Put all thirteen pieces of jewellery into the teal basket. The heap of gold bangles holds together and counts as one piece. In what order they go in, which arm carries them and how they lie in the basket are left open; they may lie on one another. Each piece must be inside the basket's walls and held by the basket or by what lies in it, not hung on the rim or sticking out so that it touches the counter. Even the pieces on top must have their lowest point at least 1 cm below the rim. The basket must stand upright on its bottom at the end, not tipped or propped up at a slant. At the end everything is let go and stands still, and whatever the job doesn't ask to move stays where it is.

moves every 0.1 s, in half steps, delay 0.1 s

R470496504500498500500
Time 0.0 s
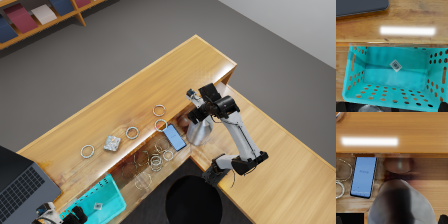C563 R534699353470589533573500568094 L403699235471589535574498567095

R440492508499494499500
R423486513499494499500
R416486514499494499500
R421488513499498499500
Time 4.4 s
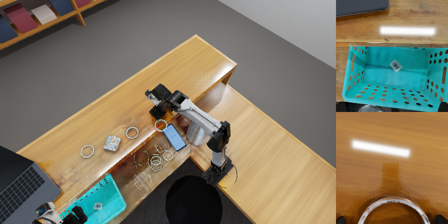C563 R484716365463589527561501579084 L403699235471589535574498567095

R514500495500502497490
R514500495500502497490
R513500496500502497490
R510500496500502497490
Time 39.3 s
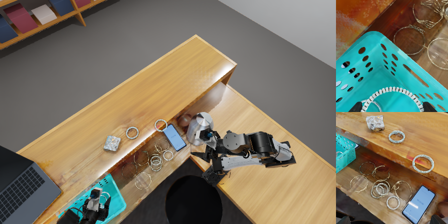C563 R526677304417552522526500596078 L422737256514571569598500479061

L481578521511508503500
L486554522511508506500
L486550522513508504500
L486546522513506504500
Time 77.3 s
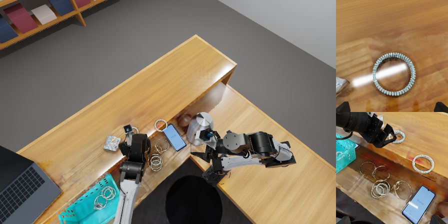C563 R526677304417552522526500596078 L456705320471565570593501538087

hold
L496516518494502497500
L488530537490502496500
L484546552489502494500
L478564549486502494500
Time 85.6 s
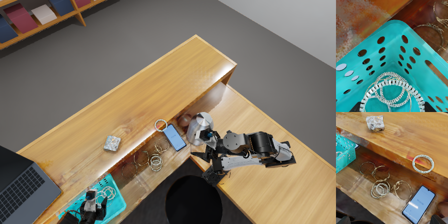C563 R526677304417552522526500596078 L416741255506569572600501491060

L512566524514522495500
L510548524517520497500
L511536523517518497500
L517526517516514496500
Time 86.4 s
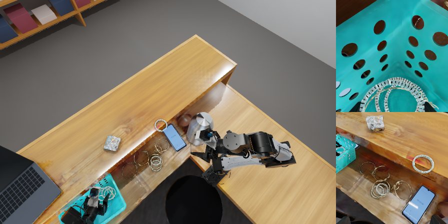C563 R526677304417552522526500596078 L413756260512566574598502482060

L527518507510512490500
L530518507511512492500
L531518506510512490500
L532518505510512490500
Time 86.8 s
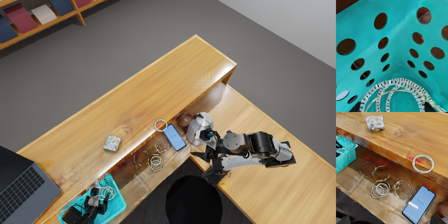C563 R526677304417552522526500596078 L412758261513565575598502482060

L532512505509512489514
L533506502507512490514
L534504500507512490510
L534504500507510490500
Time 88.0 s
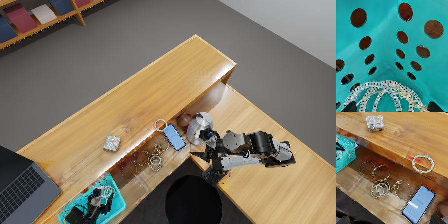C563 R526677304417552522526500596078 L416760261519561577597499477073

hold
hold
hold
hold
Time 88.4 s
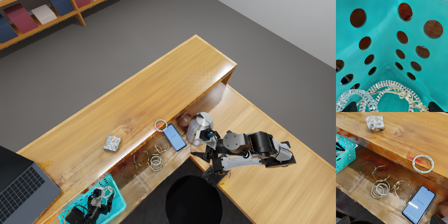C563 R526677304417552522526500596078 L416760261519561577597499477073

hold
hold
hold
L500478494496496501500
L500456489493492501500
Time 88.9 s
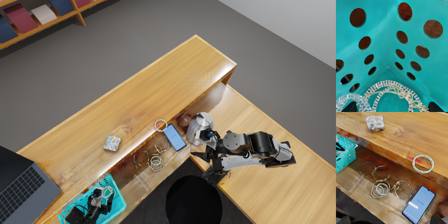C563 R526677304417552522526500596078 L416760261519561577597498477073

L502434482490488501500
L499422479490484501500
L503414475486482500500
L510412465483480497500
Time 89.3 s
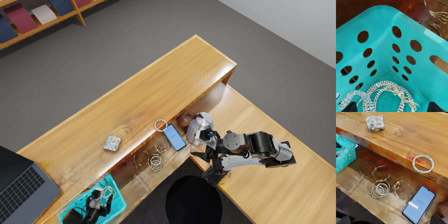C563 R526677304417552522526500596078 L417751259515562577598501480073

L536406471480474497500
L560402478477470497500
L574432501479470495495
L566462516479466495495
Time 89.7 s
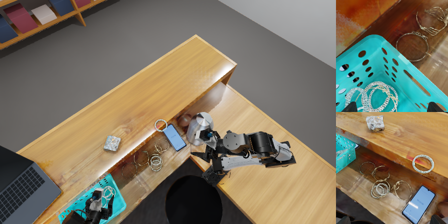C563 R526677304417552522526500596078 L425735257509566575599503485072

L555492528480464494490
L524500519483464497492
L514500526490462501490
L515498536494462506490
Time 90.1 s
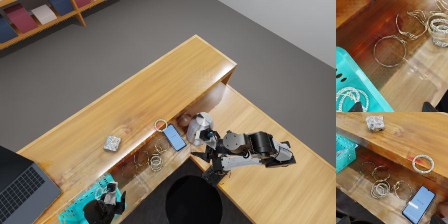C563 R526677304417552522526500596078 L439733261508573568599499490061

L536500551497466508490
L516498543500468508490
L505510543503466509490
L502518545506464509490
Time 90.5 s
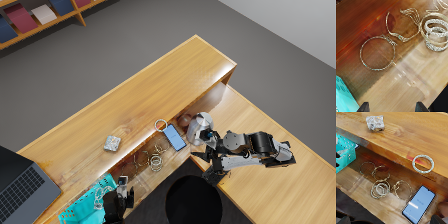C563 R526677304417552522526500596078 L449736266503576564600500495046

L519532554504468507490
L511524543506472506493
L499528545508470506500
L495528544513472504500
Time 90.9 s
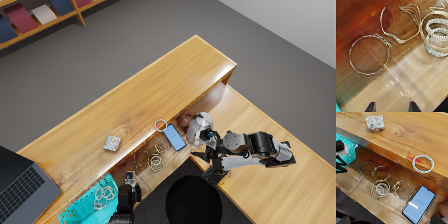C563 R526677304417552522526500596078 L455743271498579562600502502035

L499536548511474503500
L502534542511478503500
L494508537513480504500
L485502534514482503500
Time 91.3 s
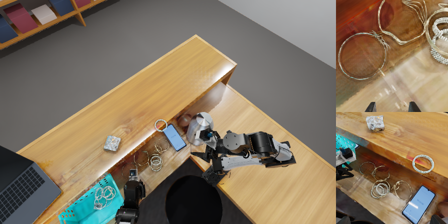C563 R526677304417552522526500596078 L458752275494580560600502508035

L480502531516484502500
L478510527513486502500
L480512522511488503500
L478506524511488503500
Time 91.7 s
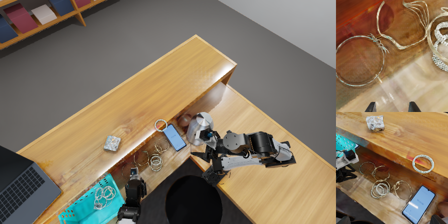C563 R526677304417552522526500596078 L458755277493578562599501510035

L478502524513488502500
L480502522511488500500
L481504521510490502500
L483502520508490500500
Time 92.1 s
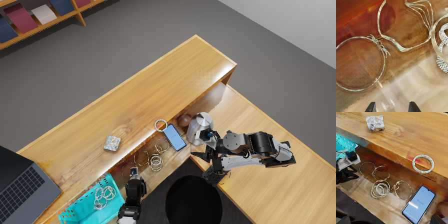C563 R526677304417552522526500596078 L457757279493577564599501511035

L483498517508490500500
L483492514507490502500
L484492513507492502500
L486492511507492502500
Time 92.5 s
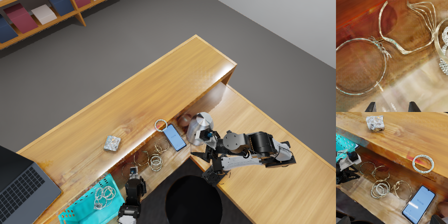C563 R526677304417552522526500596078 L457758280492576564599500512035

L486492511507492502500
L487494507504492501500
L490496504501494501500
L493498501
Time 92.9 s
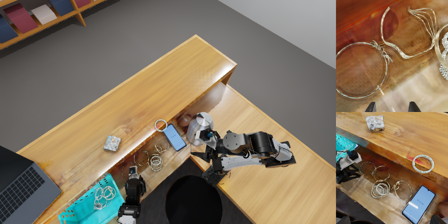C563 R526677304417552522526500596078 L456758281492575566599499513035

L493498501
L496498501
L497498503
hold
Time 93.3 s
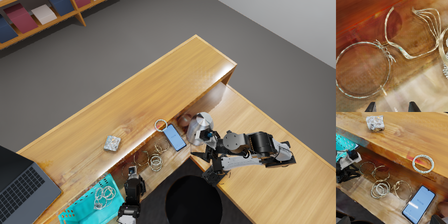C563 R526677304417552522526500596078 L455758281490575566599500515035

hold
L500496503
L500496503
L501496501
L501496501
L501496501
L497510520499500499500
L492524535496500499500
L491540548493500498500
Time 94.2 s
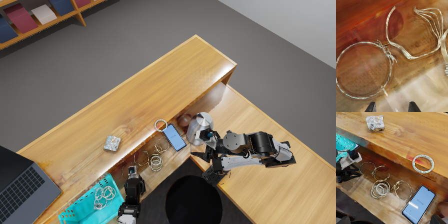C563 R526677304417552522526500596078 L454759282489576565599501516035

L492544552494502497500
L498540549
L501534550503506497500
L504524538504506499500
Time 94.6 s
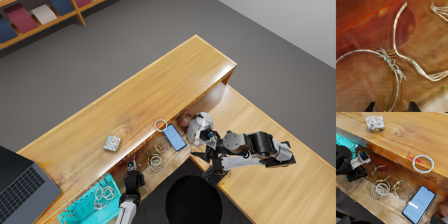C563 R526677304417552522526500596078 L452767289487579560598502519035

L505516531504508499500
L505506523504506499500
L507504518504506499500
L507504510503506497495
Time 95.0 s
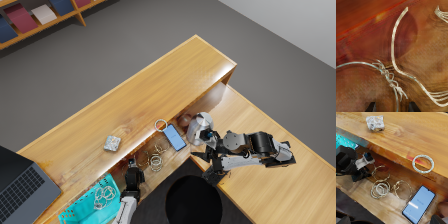C563 R526677304417552522526500596078 L451770293488578561598501518035

L507504507501506499495
L507504504501506499490
L508504503500506500490
L507504502499506499490
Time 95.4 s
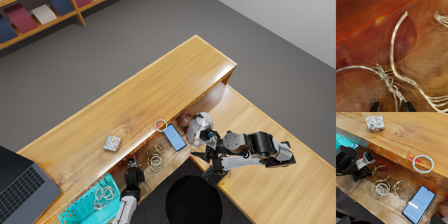C563 R526677304417552522526500596078 L451770293488578562598501518025

L507506502499506499490
L507504502499506499490
L506504500499504499492
L503504497499502499494
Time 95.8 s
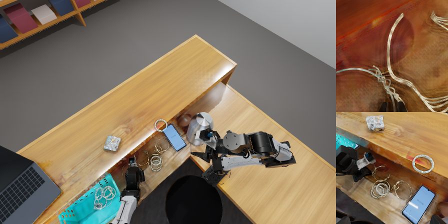C563 R526677304417552522526500596078 L452770294489577562599501516011

L503504497499500499495
L501504496499500499495
L500504497
L500504497
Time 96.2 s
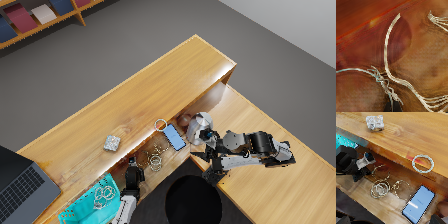C563 R526677304417552522526500596078 L452770294490577563599501515004

L500504497
L500504497500500500505
L502486482
L505468468
L506466455
L508466453
L508474462
L506486466
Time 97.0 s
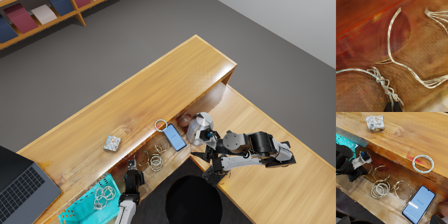C563 R526677304417552522526500596078 L452767289490577562599500515004

L506488469
L507486473
L507482476
L509482477
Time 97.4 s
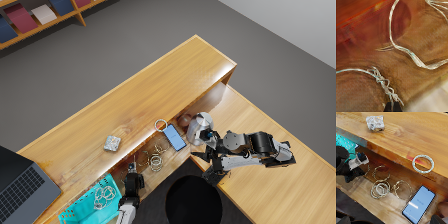C563 R526677304417552522526500596078 L453767285490578561599500515004

L507484482
L506486486
L504488490
L503488492
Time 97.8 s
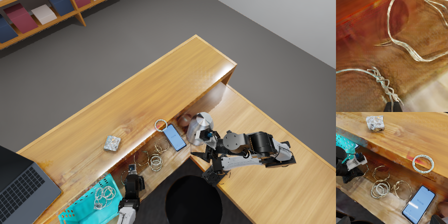C563 R526677304417552522526500596078 L453766284491578562599500514004

L503488492
L503486492
L503488494
L499492499
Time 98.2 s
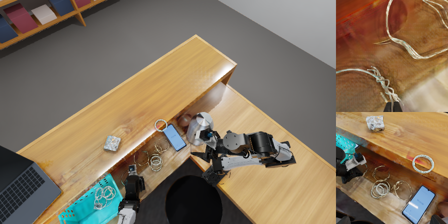C563 R526677304417552522526500596078 L454765283491578562599500514004

hold
L496502499
L496502499
hold
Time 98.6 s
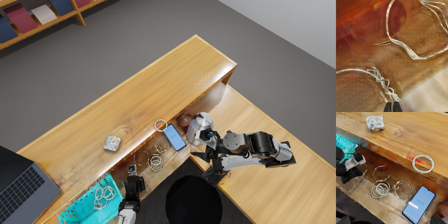C563 R526677304417552522526500596078 L454764283491577563599500515004

hold
hold
hold
L517474492494500506500
L534450484490502510500
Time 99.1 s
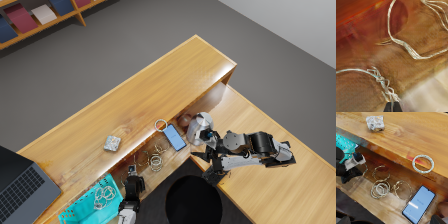C563 R526677304417552522526500596078 L454764282490578562599501515004

L543406481487506513500
L536370488488508514500
L502366470486508511500
L477380445481510510500
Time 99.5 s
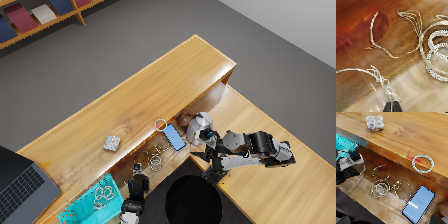C563 R526677304417552522526500596078 L461749282490578561599505510004

L453426420477510505500
L440458416476512501500
L442478420480516497500
L468488444485516496500
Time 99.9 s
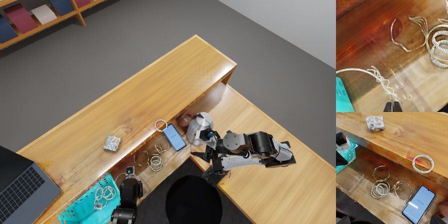C563 R526677304417552522526500596078 L453735273487581557599509510004

L472486452490520493500
L470488451492522491500
L451486444495520489500
L471486459497518491500
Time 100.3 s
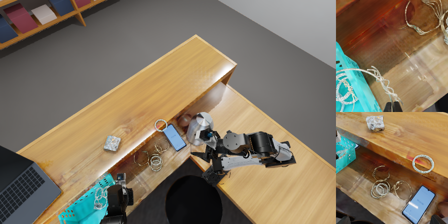C563 R526677304417552522526500596078 L444733264490584553599507507004

L476494461496524490500
L474502461496526487500
L453504454497524486500
L472500468500522489500
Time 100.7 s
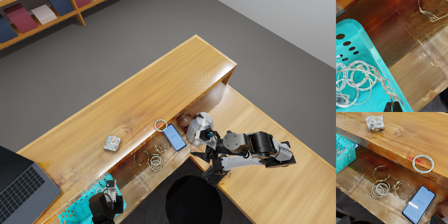C563 R526677304417552522526500596078 L435733256494586550600504505004

L487522484500528486500
L490542493500532483500
L477560491497530480500
L486570500497526480500
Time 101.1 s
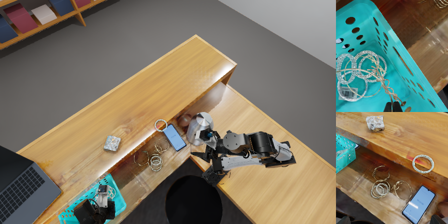C563 R526677304417552522526500596078 L428738251502588548600498500004

L500560517503526483500
L507548524509522486500
L504538524510518487500
L503524520510512490500
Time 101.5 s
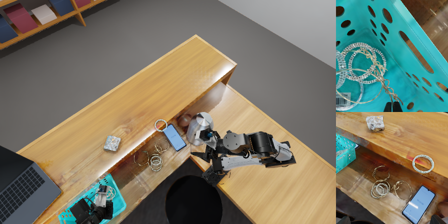C563 R526677304417552522526500596078 L426749250512590543599491492004

L505520520509510492500
L507516518507508490500
L508518517506508489500
L511518514506508489500
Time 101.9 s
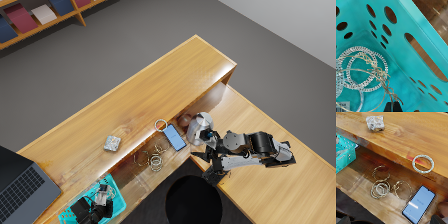C563 R526677304417552522526500596078 L425753252514589543599490489004

L513516513506508489500
L515516513506506489500
L515518513504506487500
L517516509504506487500
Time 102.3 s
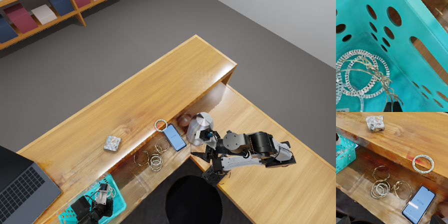C563 R526677304417552522526500596078 L425755253515589544599489488004

L517512506502504487524
L518506504503506489524
L517504506503506489516
L515504504503504489500
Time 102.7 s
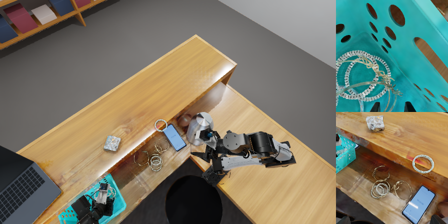C563 R526677304417552522526500596078 L425756253516589544599489488027

L515504504503504489500
L514502503503504492500
L511500503502504493500
L507500502
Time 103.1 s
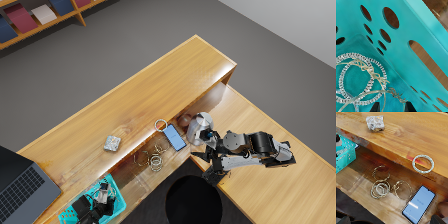C563 R526677304417552522526500596078 L426756254519587545598485487027

L504502499
hold
hold
hold
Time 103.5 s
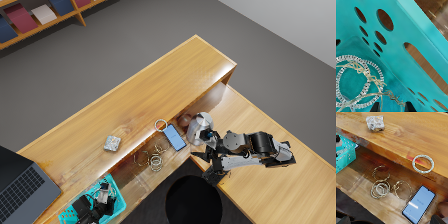C563 R526677304417552522526500596078 L427757254521587545598484486027

L494468491503498506500
L492438483506496509500
L497396480508490514500
L499364482511482517500
L521384499508474514500
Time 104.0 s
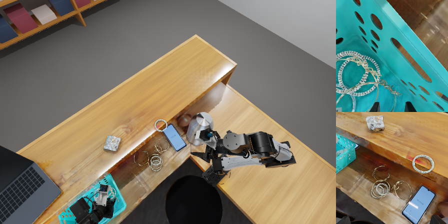C563 R526677304417552522526500596078 L428748252518586547598487486027

L544420513501468510500
L559454526496464504500
L531472520494464503500
L519480529499458504500
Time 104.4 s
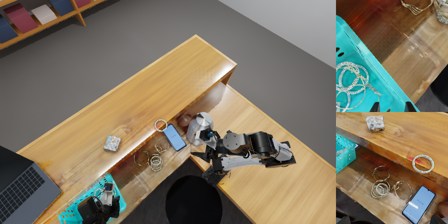C563 R526677304417552522526500596078 L438735255512585551599492491027

L518484541503456509500
L537484559505458511500
L521482550510460510500
L513490554511456511500
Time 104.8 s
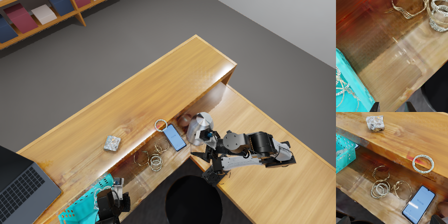C563 R526677304417552522526500596078 L448735259507587548600492500027

L513498560511452511500
L533504568511454511500
L519498560514460509500
L515492564518456510500
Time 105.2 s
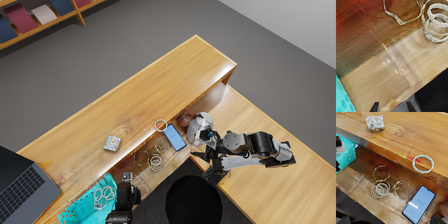C563 R526677304417552522526500596078 L457739265500589546599495511027

L519488571521456510500
L536492580520456512500
L523488570520462509500
L519488571521458507500
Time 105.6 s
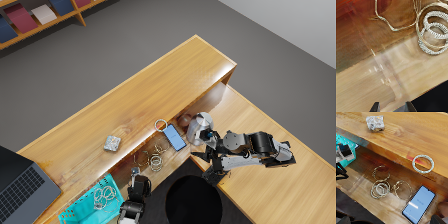C563 R526677304417552522526500596078 L465743272491589545597498522027

L520490570523458509500
L527494574521460510500
L529496567520464509500
L510496560520466509500
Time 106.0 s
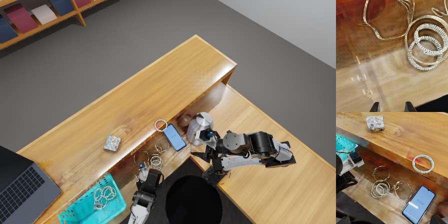C563 R526677304417552522526500596078 L472747279483588544594501534027

L498494555521468507500
L491496548518472507500
L491494542518476507500
L494490540517480509500
